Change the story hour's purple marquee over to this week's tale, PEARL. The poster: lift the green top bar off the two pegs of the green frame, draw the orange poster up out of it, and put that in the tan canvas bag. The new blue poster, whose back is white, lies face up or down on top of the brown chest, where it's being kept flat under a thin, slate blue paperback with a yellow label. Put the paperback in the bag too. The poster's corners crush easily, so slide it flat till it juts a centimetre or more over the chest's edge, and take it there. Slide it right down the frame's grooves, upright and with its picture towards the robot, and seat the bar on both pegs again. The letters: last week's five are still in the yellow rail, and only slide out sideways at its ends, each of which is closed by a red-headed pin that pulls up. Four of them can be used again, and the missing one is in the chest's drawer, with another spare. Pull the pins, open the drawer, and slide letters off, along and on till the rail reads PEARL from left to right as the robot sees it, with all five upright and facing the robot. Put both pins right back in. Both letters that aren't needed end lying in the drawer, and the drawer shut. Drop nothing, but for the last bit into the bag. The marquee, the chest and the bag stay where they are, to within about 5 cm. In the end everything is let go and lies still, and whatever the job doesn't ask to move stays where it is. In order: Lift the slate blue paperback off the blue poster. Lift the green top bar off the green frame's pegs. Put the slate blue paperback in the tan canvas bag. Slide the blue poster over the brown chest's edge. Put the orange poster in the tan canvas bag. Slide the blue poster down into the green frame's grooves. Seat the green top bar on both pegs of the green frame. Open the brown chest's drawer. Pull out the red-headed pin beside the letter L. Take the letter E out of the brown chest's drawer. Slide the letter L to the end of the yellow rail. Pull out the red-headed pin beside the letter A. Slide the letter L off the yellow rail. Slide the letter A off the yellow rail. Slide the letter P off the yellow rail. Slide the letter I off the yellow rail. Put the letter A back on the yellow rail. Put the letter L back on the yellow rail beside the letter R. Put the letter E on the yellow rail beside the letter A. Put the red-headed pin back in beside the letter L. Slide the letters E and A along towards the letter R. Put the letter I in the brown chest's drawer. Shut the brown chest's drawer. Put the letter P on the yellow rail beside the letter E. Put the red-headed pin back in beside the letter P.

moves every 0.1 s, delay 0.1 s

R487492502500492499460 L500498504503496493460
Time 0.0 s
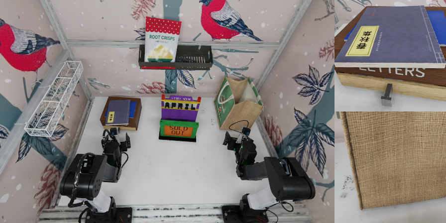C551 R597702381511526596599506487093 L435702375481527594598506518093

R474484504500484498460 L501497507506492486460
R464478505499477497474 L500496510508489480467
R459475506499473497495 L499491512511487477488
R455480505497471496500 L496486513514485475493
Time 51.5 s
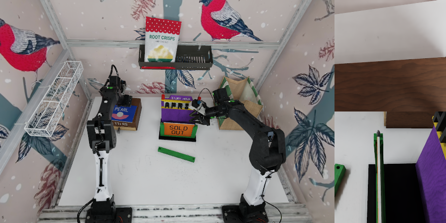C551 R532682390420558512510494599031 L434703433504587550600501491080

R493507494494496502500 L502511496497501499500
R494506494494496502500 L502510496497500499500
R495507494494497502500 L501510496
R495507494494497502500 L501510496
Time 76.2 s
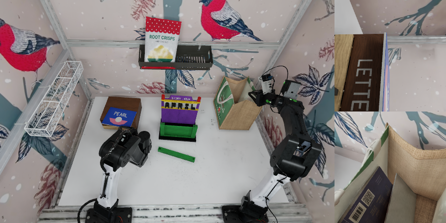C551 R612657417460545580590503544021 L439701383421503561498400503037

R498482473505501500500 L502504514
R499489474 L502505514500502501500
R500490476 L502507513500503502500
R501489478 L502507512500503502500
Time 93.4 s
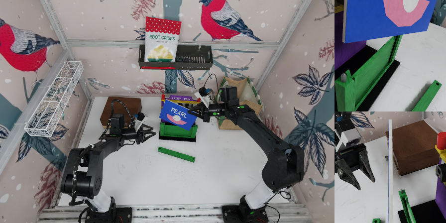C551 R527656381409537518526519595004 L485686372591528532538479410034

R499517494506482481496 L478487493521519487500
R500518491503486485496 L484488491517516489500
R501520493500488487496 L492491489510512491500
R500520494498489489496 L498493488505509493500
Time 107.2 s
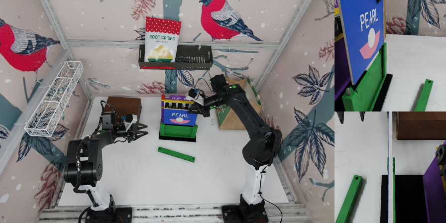C551 R528665387422563504505500600004 L478682371598510518518497402035

R502506502
R502508500
R502508498
R502503499
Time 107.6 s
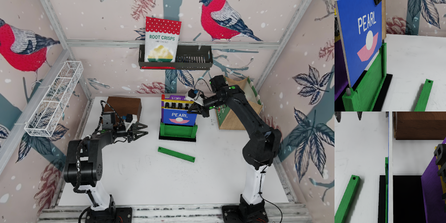C551 R528667388422563504505500600004 L478682371598510518518497402035

R502501499
R502501499
R503503498
R503504497500500500496
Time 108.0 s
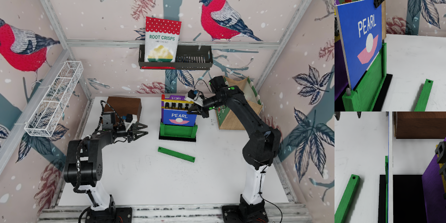C551 R528668388422563504505500600004 L478682371598510518518497402035

R503504497
R503501497
R502501497
R502501497
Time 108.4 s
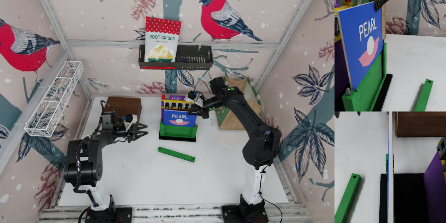C551 R528669388422562503505502600004 L478682371598510518518497402035

R502502498501499499496
R502501498
R502501498
R502501498
R502501498
R502501498
R502501498
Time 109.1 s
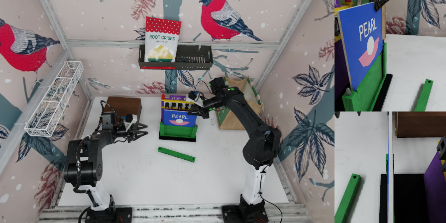C551 R528670388422562503505502600004 L478682371598510518518497402035

R502501498
R502501499
hold
R501498499
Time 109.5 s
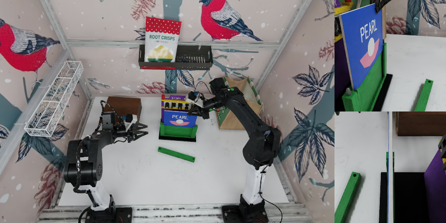C551 R529670388422563503505501600004 L478682371598510518518497402035

R501498499
R501498499
R501498499
R500498501501501499496 L502502498501497500500
R500497504503501499496 L504505495501494500500
R500501504503501499496 L505506496501492500500
R500505503503501499496 L505502502503491501500
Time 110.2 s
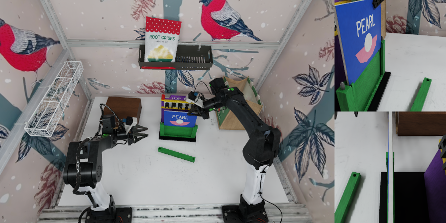C551 R529670388422563503505501600004 L479685368597510520521495402035

R500508503503501499496 L504499507504491501500
R500511504503502498496 L503500507504490500500
R499512506503502498496 L503503506502490500500
R498512507504501499496 L504506505501489500500
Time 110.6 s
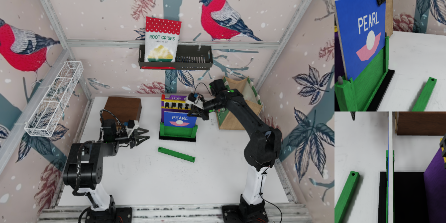C551 R529672388422563504505499600004 L480687367596510527528496404035

R499516507504501499496 L502504507501492500500
R499520507503501500496 L501501507502494500500
R500522507504501500496 L499500508502496500500
R500523508503501500496 L499502506500497500500
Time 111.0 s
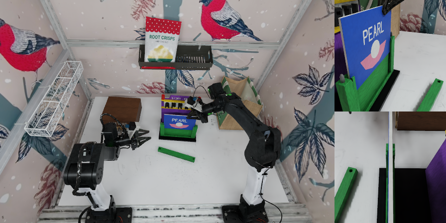C551 R528678387423563504505499600004 L481688367594510533533498406035

R500526507502501500496 L499503505
R500527506501501499496 L500504505
R499522505 L500504504
R500521504 L500504503
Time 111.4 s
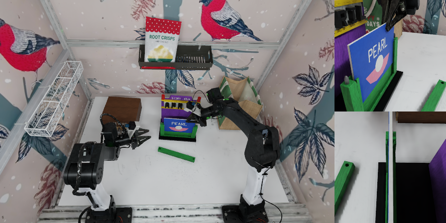C551 R528685387423563505505498600004 L481688368594509534534498406035

R500522503499501499496 L500502502
R500519503
R500520502
R501522502
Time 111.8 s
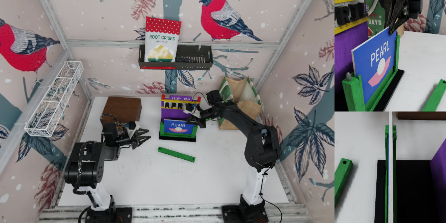C551 R528688387423563505505498600004 L481689369593510535535497407035

R501521503
R501521501
R501522500497500498496
R501524499496500498496
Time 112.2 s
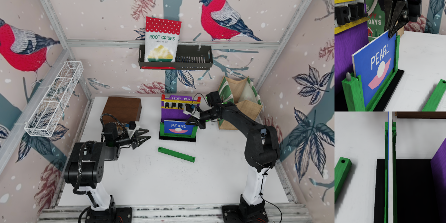C551 R528690387422563506505498600004 L481689369593510535535497406035

R502521500497500498496
R502521500497500498496
R502520499497500498496
R501519499497500498496
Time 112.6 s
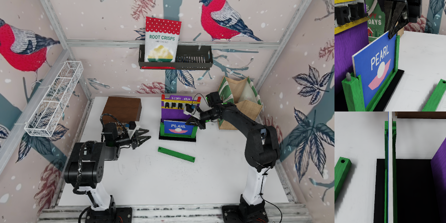C551 R528691387422562506505498600004 L481689369593510535535497406035

R501519499497500497521
R501518499497500497521
R501517500497500498517
R501514501497500498500
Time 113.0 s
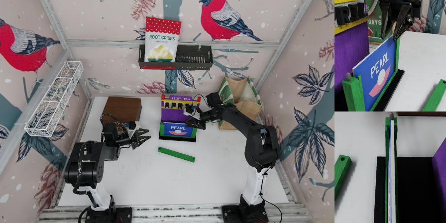C551 R529692387423563506505498600023 L481689369593510535535497406035

R501512501
R500511500498500499500 L500499500
R500509501
R500508501
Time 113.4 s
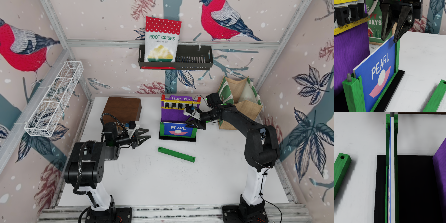C551 R529692387423564505505498600024 L481688369593510535535497406035

R500507501
R500507501
R499507501
R499507501
R500506501
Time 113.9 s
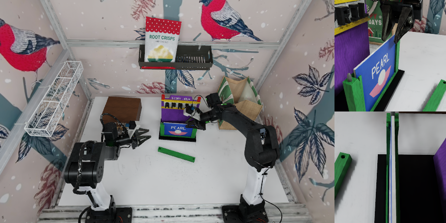C551 R529693387423564505505498600024 L481689369593510535535497406035

R500505501
hold
hold
hold
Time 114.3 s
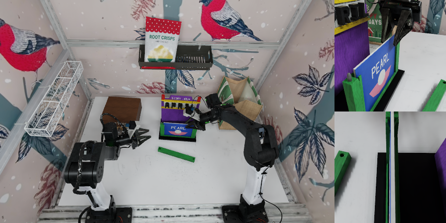C551 R529695387423564505505499600024 L481689369593510535535497406035

hold
R500484501501501500500
R500469501503501501500
R500463501
R500458501503501501500
R502458492501501502525
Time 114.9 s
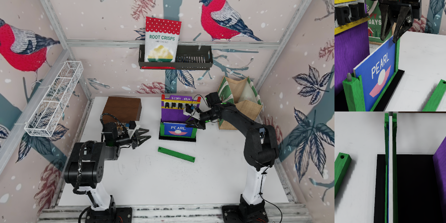C551 R529692388423564505505499600024 L481689369593510535535497406035

R504458483500501502525
R507469471500503504514
R508480464501504505500
R509492457501505506500
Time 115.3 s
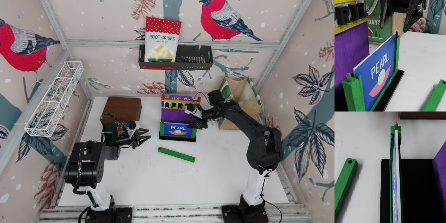C551 R530686383423564505506500600048 L481689369593510535535497406035

R507495461503505507500
R503490476505504507500
R502487478506504508500
R502488476507504509500
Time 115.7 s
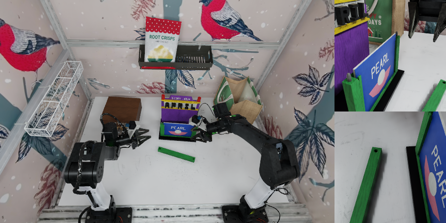C551 R534690369423563507511503599048 L481689369593510535535497406035

R503490474505504508500
R503490472505504509500
R503490473506504510500
R503492471505504509500
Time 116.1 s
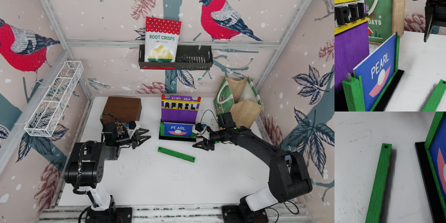C551 R537693359421560511516502599048 L481689369593510535535497406035

R503494470505504509500
R502496471506505509500
R501498474506505509500
R497502476506506510500
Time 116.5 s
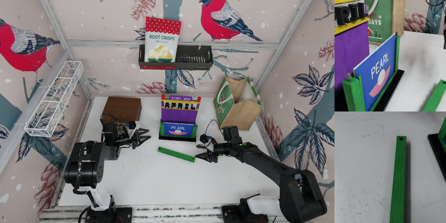C551 R540698347419556516521502598048 L481689369593510535535497406035

R493505480506506510500
R488509493505506510500
R484509509505507509500
R478502531508507508500
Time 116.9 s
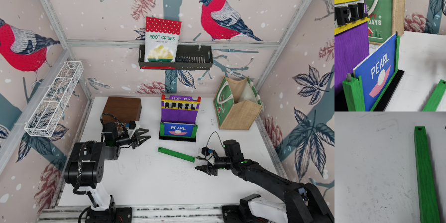C551 R540705338416551518524505597048 L481688369593510535535497406035

R476497540509506507500
R478490541511505507500
R480485540511505507500
R481483537512504507500
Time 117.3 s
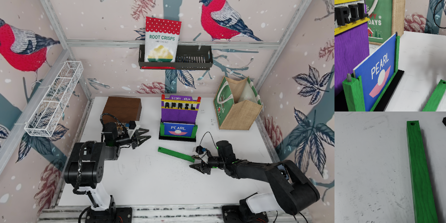C551 R534713344416550521528507596048 L481688369593510535535497406035

R483485531510503506500
R486487526508503505500
R488487522507502505500
R489487520507502505500
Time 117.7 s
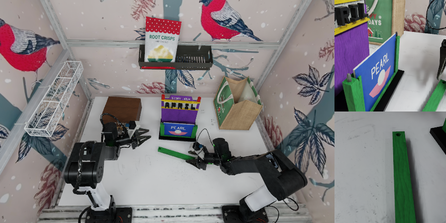C551 R531714350415547525530504595048 L481688369593510535535497406035

R489488518506502504500
R489488517506501504500
R490487517506501504500
R492487514505501503500
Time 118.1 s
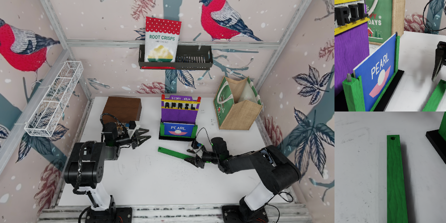C551 R529715353415546526531503595048 L481688369593510535535497406035

R494486510505501503500
R495486508504501503500
R496486506504501503500
R496487506504501502500
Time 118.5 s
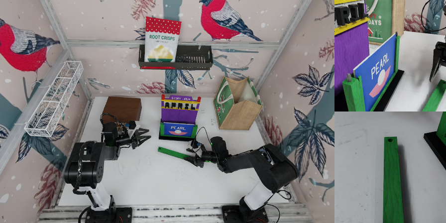C551 R528715354415545526531503595048 L481688369593510535535497406035

R496487506504501502500
R496487506504501502500
R496487506504501502500
R495487506504501503500
R495487506504500503500
R496487506504500503500
R497488506504500502500
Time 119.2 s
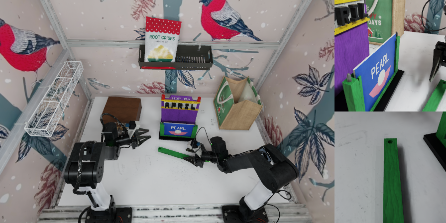C551 R528714354415545527531503595048 L481688369593510535535497406035

R498490505503500502500
R498493503
R499498501
hold
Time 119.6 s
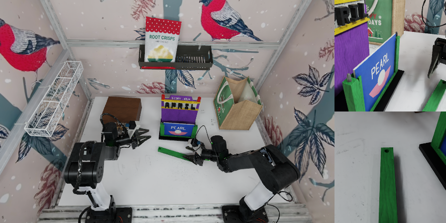C551 R527712355414542528531501595048 L481688369593510535535497406035

hold
hold
R496511499500499499500
R493520499500497499500
R493521500
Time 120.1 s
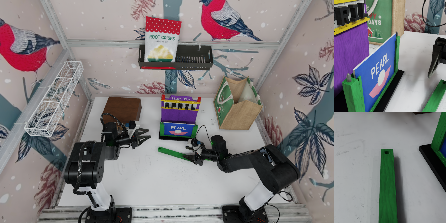C551 R527712355413541528531500595048 L481688369593510535535497406035

R497524500
R499519500
R500518499
R501519498
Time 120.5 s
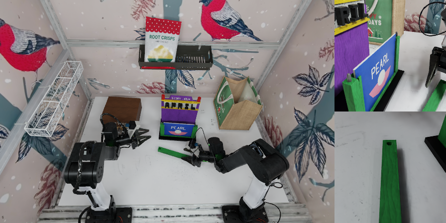C551 R525718355413542526530501595048 L481688369593510535535497406035

R502517497
R503517496
R503517495
R504518495
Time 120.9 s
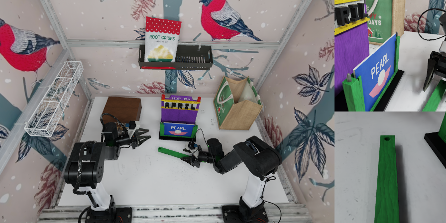C551 R525721356413541527530500595048 L481688369593510535535497406035

R504516494
R504513494
R503510495
R502509495
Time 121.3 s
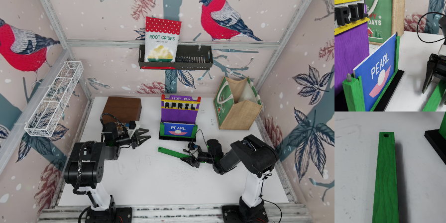C551 R525722356413541527530499595048 L481688369593510535535497406035

R503510494
R503510494
R503510494
R503510494
R503510494
R503509494
R503508495
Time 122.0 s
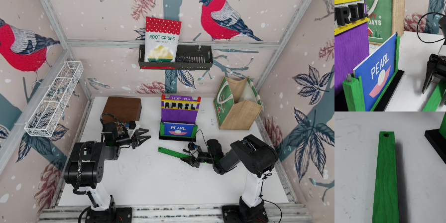C551 R525723356413541527530499596048 L481688369593510535535497406035

R502505496
R501503498
R501502499
hold
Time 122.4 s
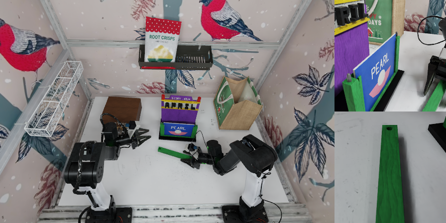C551 R525724355413542527529500596048 L481688369593510535535497406035

hold
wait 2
R500500499499500500460
R500500499500500500460
R500500500500500500469
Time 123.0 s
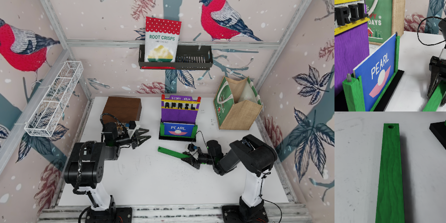C551 R525724355413542526529500596026 L481688369593510535535497406035

R500500501500501501479
R500500501500501501478
R500499500500501500478
R499477502501501500490
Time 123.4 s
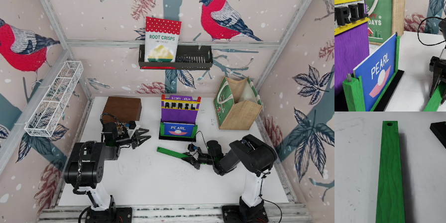C551 R525724355413542526529500596022 L481688369593510535535497406035

R499455505
R500440506501501501490
R501434509502500501490
R503445511500497500490
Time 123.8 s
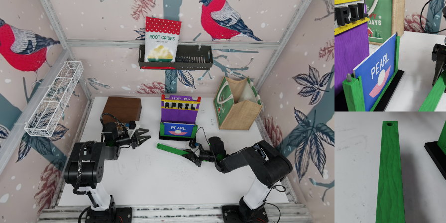C551 R525712356413541527529498596022 L481688369593510535535497406035

R505455510497494498490
R508463517495491498490
R509465521496489498490
R508464528497488499490
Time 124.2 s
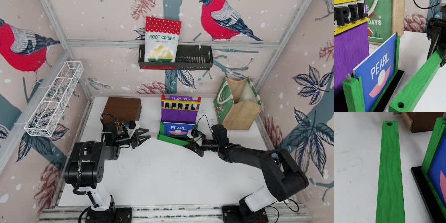C551 R526697362412541524525498597022 L481688369593510535535497406035

R507468531497487499490
R506475530496487499490
R506477527497488500490
R504482516497490500490
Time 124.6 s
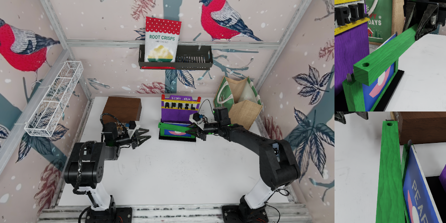C551 R528687377411542516517498599022 L481688369593510535535497406035

R503486514498491501490
R502489513498492501490
R502489516499493501490
R503490511499494502490
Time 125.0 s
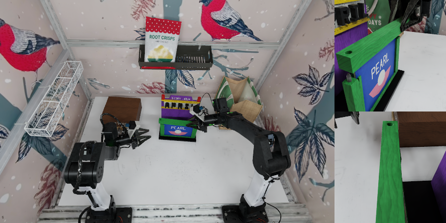C551 R529685384410543509510500599022 L481688369593510535535497406035

R502495503499496502490
R501500498499497502490
R500503498499497502490
R500504498499497502490
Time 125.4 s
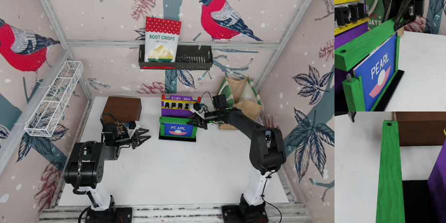C551 R529685387410544507508500600022 L481688369593510535535497406035

R500506499499498502490
R501503499
R501499498
R500496499501499503490
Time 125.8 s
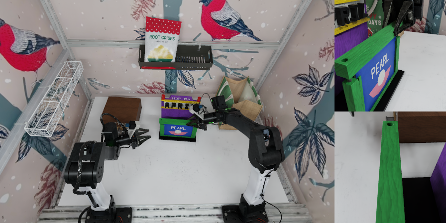C551 R529688387411544506507501600022 L481688369593510535535497406035

R500493500501498503490
R500490500502498503490
R500490500502498503490
R500490500
